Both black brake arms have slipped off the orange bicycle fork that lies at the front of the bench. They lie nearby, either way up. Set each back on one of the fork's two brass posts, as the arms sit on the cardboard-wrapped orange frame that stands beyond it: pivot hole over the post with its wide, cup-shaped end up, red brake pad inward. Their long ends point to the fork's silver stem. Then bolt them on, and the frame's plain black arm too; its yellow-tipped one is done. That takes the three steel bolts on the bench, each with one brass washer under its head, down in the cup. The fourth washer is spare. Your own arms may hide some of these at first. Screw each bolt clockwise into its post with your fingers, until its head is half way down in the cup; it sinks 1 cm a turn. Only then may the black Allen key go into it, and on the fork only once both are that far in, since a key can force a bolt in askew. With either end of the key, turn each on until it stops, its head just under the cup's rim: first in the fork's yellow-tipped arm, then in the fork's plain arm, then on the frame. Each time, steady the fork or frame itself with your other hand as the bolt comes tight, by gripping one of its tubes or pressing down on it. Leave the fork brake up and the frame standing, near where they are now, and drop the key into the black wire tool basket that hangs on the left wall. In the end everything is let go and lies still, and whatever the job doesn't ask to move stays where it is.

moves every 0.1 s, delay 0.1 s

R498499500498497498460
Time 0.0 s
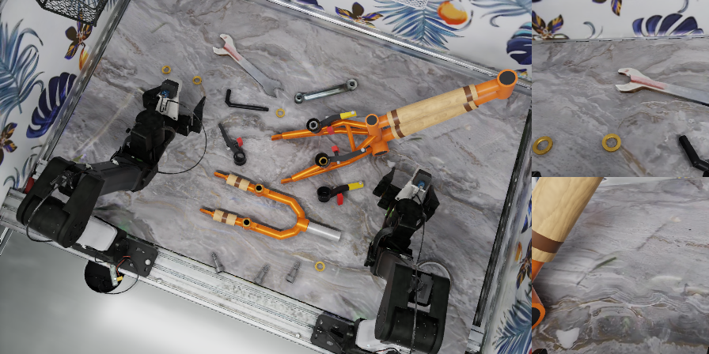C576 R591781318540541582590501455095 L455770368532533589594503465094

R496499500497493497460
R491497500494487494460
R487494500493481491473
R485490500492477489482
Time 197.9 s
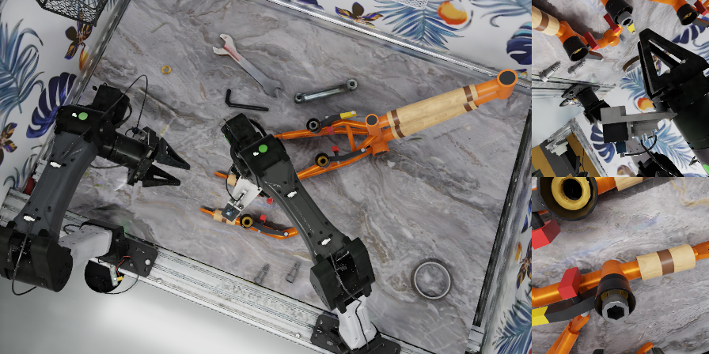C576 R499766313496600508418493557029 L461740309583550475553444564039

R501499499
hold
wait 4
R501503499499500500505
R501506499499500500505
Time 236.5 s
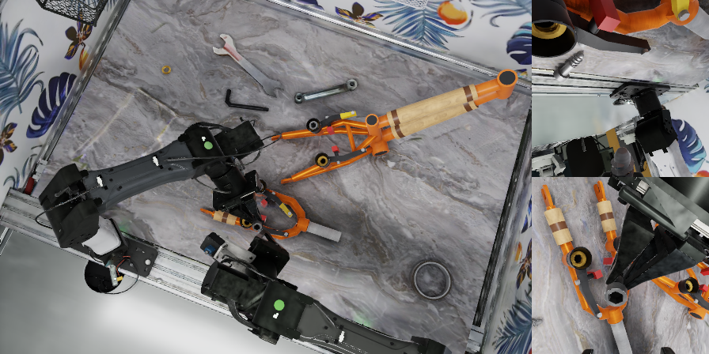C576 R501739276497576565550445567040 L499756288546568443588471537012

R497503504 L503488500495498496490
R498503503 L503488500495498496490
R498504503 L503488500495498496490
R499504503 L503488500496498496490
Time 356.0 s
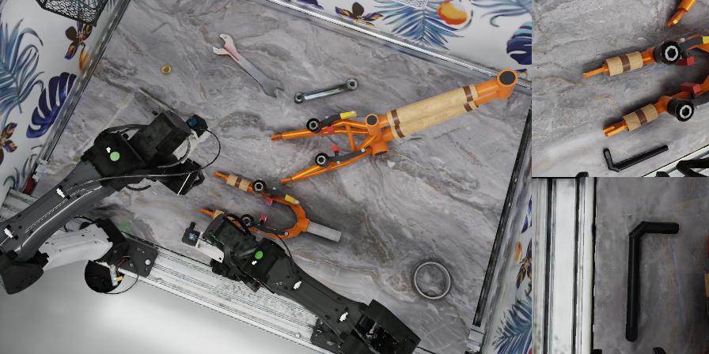C576 R477776273457589512533503594031 L466746311538592510579473445039

R487515510504503501500 L503479506498472496500
R491506508504503501500 L503480505498470496500
R492503508504502501500 L503481505498469496500
R494504506503502501500 L503482504498469497500
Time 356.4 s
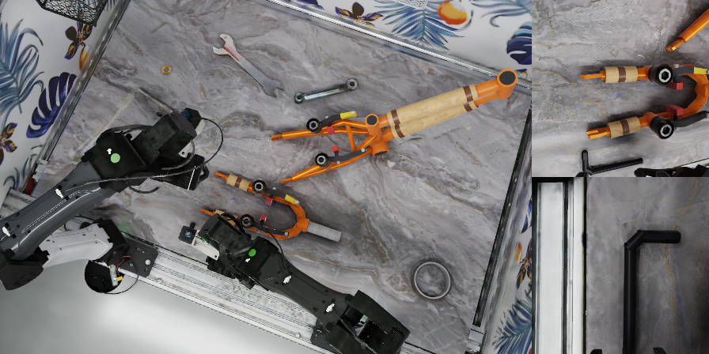C576 R475780275457589513534502594031 L469742312538591515589469467039

R494504506503502500500 L503482504498468496500
R495504505503502500500 L503483502498468496500
R495504505502502500500 L502484501498468496500
R495504505 L502486499498469497500
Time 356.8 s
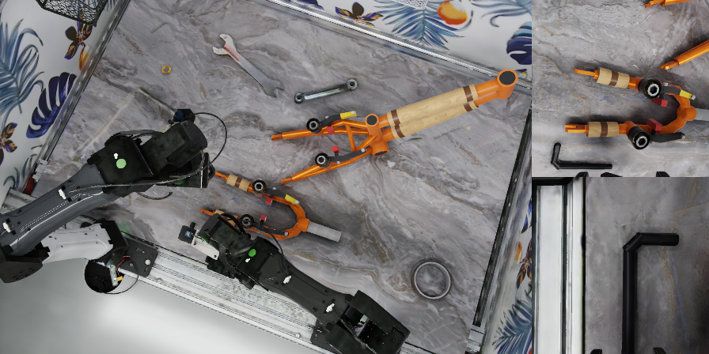C576 R474780275456589514534502594031 L472740310535591520594465493039

R495504505 L501487500499472497500
R495504505 L500488500500475497500
R495504505 L498488501501477497500
R495504504 L498488501501478498500
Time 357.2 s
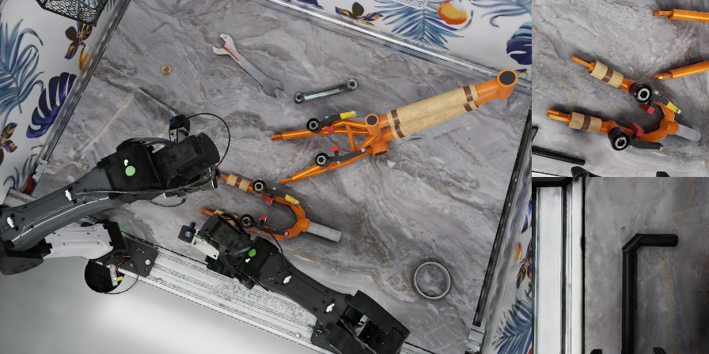C576 R474780275456589514535502594031 L475738308532592524592464516039

R497504503 L499488501501479498500
R498501503 L498489502501482498500
R498500503 L495490504502487498500
R499500502 L493490505503491499500
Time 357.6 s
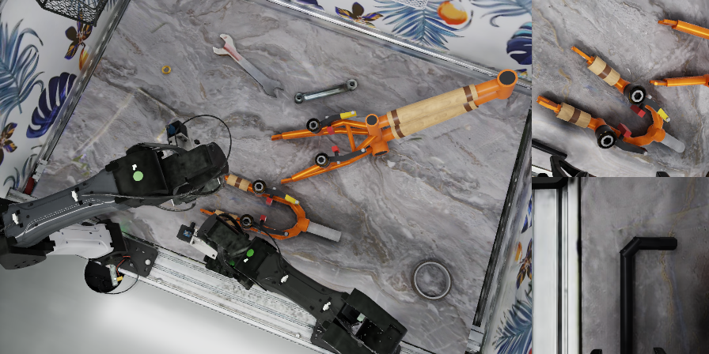C576 R473781276456589515535501594031 L477738307529592526588463531039

R499500502 L493490505504494500500
L494490505504496500500
R499500502 L495491504504497500500
R499500502 L495491504504498500500
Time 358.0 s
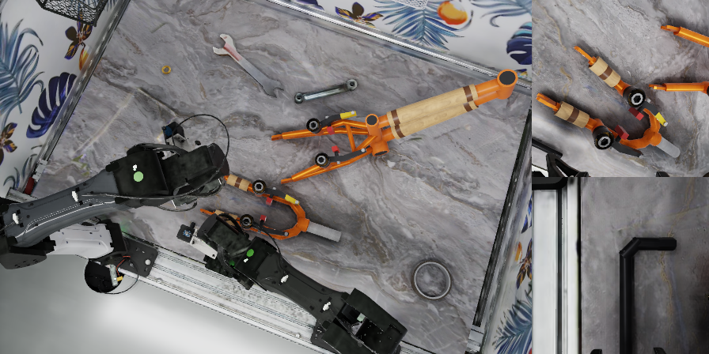C576 R473781276456589516535501594031 L476737307528592527586463536039

L495491504505498500500
L494491505505498500500
L494491505504498500500
L494491505504499500500
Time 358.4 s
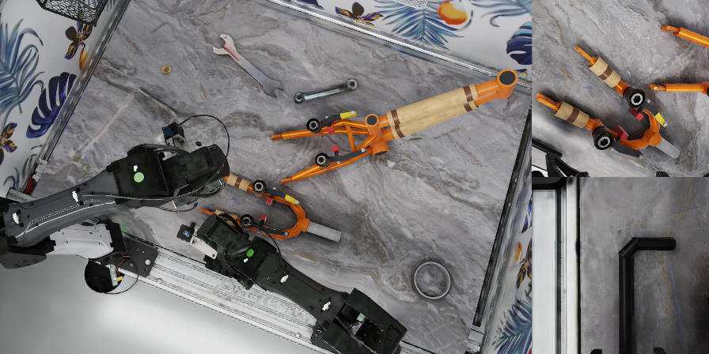C576 R473781276457589516535501593031 L476737307528592527586463536039

L494491505504499500500
L495491504504499500500
R499499501 L495491504504499500500
L494491504504498500500
R496503501 L494491505504498500500
R494507502 L494491505504498500500
R491514503 L494491505504499500500
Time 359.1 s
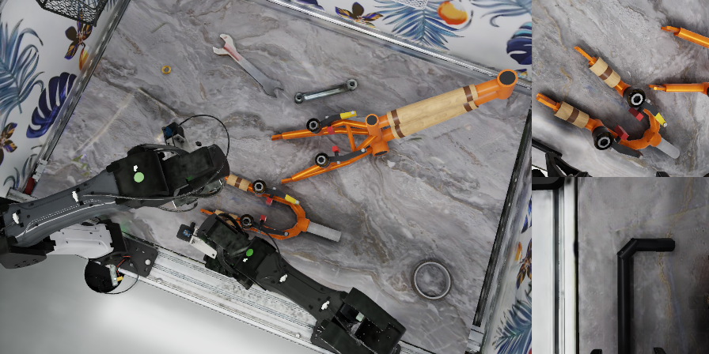C576 R473782276457589516536501593031 L476737307528592528586463536039

R489515503 L494491505504499500500
R488513504 L494491504504499500500
R488510504 L495491504504499500500
R489507504 L495491504504499500500
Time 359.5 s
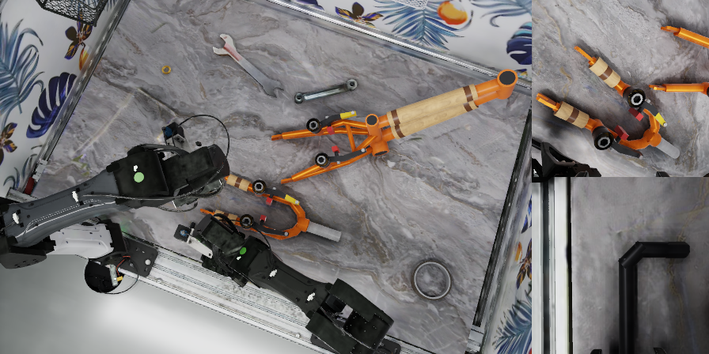C576 R471788277458589515536501593031 L476737307528592528586463536039

R490504504 L494491505504498500500
R491503504 L494491505504498500500
R491503504 L494491505504498500500
R492504504 L494491505504499500500
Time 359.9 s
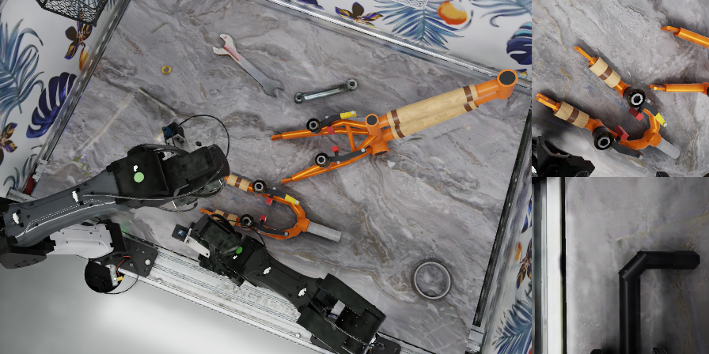C576 R469791277458589515536501593031 L476737307528592528586463536039

R492503503 L494491505504499500500
R494500502 L495492504504499500500
R495498501 L496493503503499500500
R497498501 L496493503503499499500
